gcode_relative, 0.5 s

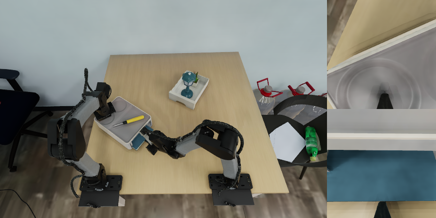R 211 97 23, 47 63 -62, 81 -59 1, 0. L 331 315 94, 23 14 -96, 51 -86 -1, 0. Camera -195 -15 930, 56 2 -83, -1 -100 -3

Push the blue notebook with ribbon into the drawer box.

T1 G91 G1 X11.0 Y15.2 Z-1.5 A1.0 B-0.4 C0.0 S0.0
T2 G91 G1 X0.0 Y0.6 Z0.0
